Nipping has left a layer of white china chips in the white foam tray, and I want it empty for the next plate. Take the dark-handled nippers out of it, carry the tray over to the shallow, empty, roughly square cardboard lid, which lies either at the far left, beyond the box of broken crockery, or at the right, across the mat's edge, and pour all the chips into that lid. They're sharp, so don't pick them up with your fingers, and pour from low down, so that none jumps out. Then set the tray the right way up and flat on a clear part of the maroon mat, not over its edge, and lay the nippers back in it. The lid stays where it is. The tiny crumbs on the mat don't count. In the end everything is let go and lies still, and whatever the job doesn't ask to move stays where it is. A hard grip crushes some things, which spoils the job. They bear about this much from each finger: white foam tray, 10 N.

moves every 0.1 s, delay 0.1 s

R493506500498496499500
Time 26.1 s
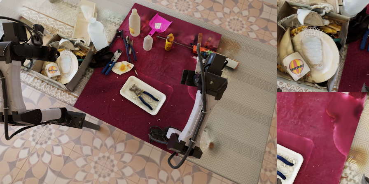C574 R569681319507589545599499486092 L396679351509587548599500483092

R485512500497493499500
R468526500493485497500
R456534500491479496500
R448540499490474494500
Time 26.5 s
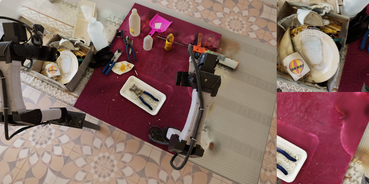C574 R561688320502592539600499498092 L396679351509587548599500483092

R446543499489473493500
R446545498489472493500
R446546499488472493500
R446549501487472493500
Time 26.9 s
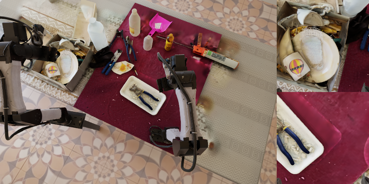C574 R541703319496596526595496532092 L396679351509587548599500483092

R445551501486472493500
R446550500487472493500
R447549500487472494500
R458539500490476495500
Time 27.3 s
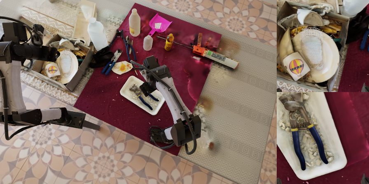C574 R520720319496600509579498562092 L396679351509587548599500483092

R467531500492480496500
R480515502497488498500
R488505504500493500500
R494497506502497501500
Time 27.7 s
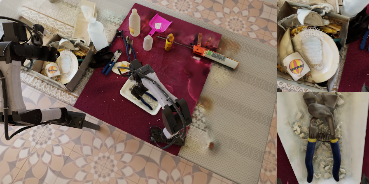C574 R511731317501600497565501576092 L396679351509587548599500483092

R495496506502498501500
R495496506
R495496506
R496496505
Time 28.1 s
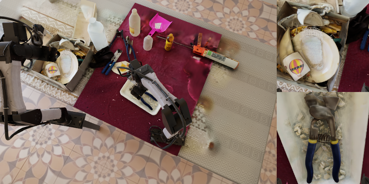C574 R511731317501600498564501577092 L396679351509587548599500483092

R497497504
R498499502
hold
hold
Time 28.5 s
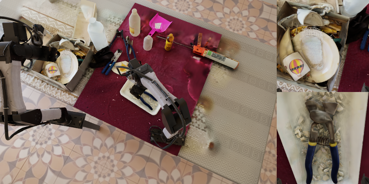C574 R510730318500600499563501577092 L396679351509587548599500483092

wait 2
R500508500
R500515500
R502533497
R505549491496501498500
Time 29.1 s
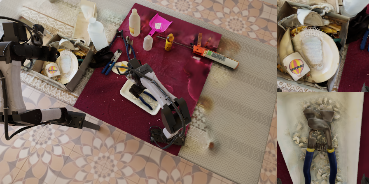C574 R508732321498600503563499577092 L396679351509587548599500483092

R507553487495501497500
R508549486495501497500
R507534488496501498500
R507524488496501498500
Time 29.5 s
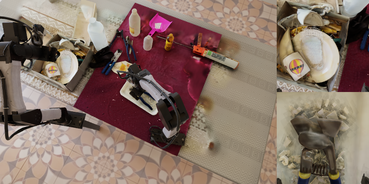C574 R508747321498600502563499577092 L396679351509587548599500483092

R506514489496501498500
R506510490496501498500
R506508490497501498500
R506507491497501498500
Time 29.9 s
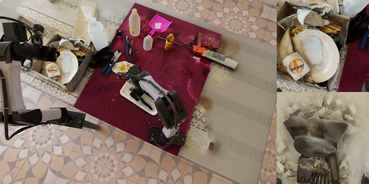C574 R508750320499600502563500577092 L396679351509587548599500483092

R506507491497501499500
R506507491497501499500
R505505493
R503503496
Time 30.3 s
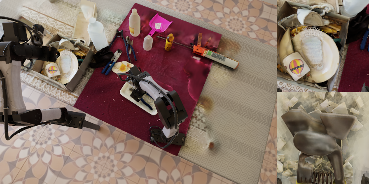C574 R509751319500600500563500577092 L396679351509587548599500483092

R502501498
hold
hold
hold
R500500500500500500460
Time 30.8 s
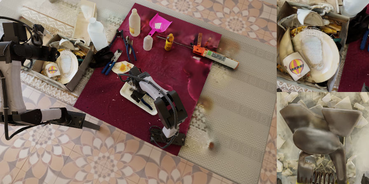C574 R510751318500600499563501577092 L396679351509587548599500483092

R500500500500500500460
R499500498499500501460
R498501497499500501460
R499501498499500500460
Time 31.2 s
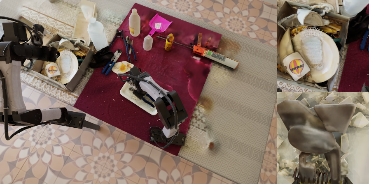C574 R510751319501600500564499577048 L396679351509587548599500483092

R499500498499500500460
R500500498499500501460
R500495499 L507505496501503502460
R499490498 L515509492502507504460
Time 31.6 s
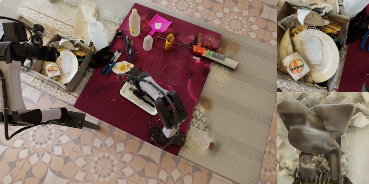C574 R510751319501600500564499577048 L397679350509587548598500483081

R498477499 L531517482506515508460
R498463500 L542522474509520511474
R499451512504500502490 L549528466510524514486
R499442525509500504490 L549531466511525516500
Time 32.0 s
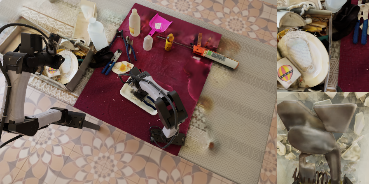C574 R512749314505599491564504577048 L410687344514585550592508462028

R514443539511500505490 L548534468511524517500
R531448547510499505490 L546535470512522517500
R547454553509498503490 L545534472513521517500
R553458556508495502490 L545533473514520516500
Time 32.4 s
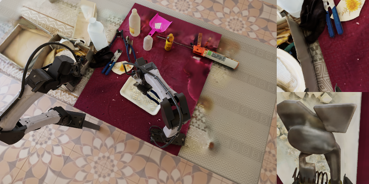C574 R519735322502600493567504574048 L432700332520583552569526432027

R556463556507494501490 L547532475515521516500
R558467555505493500490 L548533475515521516500
R552470548505492500490 L549535475515522517500
R544472544506492500490 L550535474515523516500
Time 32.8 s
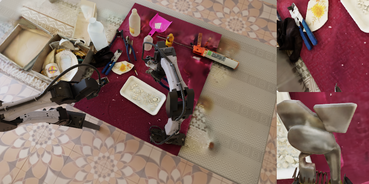C574 R537726339499600495569504573048 L451712320524580556540544420027

R528478530505493499490 L551533474515525516500
R517482520506494499490 L552533473515527517500
R508486512505495499490 L552535472515528518500
R506486509504496499490 L554534471515529517500
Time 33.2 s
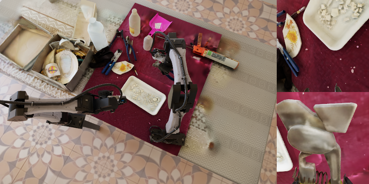C574 R545723347499600496566504575048 L471726310528577557507557418027

R506487508504498499490 L556529472514529516500
R506487508505498499490 L560523472514530514500
R506487508505499499490 L551515478512525510500
R506488508505499499490 L540510483510520508500
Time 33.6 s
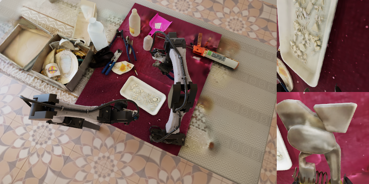C574 R545723347499600496564504577048 L488740300532577555471563428027

R505489506504499499490 L525500492507512505500
R503493503 L517494496505507501500
R502495501 L512491499504503499500
R501497501 L511491499503502498500
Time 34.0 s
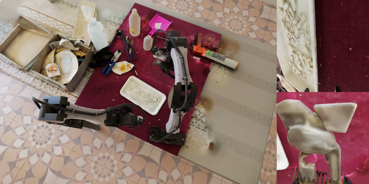C574 R546721349499600499564502577048 L493744298533577554457564436027

R501497500 L511491499503501497500
R501498500 L510492499502501497500
L508494499
L504497500
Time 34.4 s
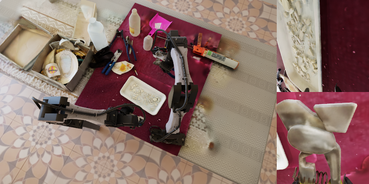C574 R546720349499600499563501577048 L495742298535576555457565438027

L502499500
hold
hold
hold
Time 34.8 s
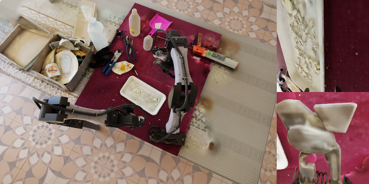C574 R546720349499600499563501577048 L496742298536575556458566438027

hold
L502504502
L504509504
L506517509
L507523514
L506524517
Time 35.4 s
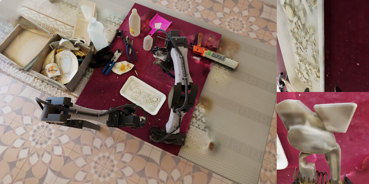C574 R546720349499600499563501577048 L499744298538574556459568439027

L504524519499499504500
L503518515499500503500
L504512512
L502506508
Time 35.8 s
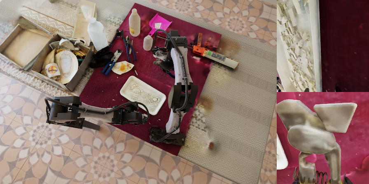C574 R546720349499600499563501577048 L501751303536574557458568439027

L501504505
L500503504
L499503503
L499502503
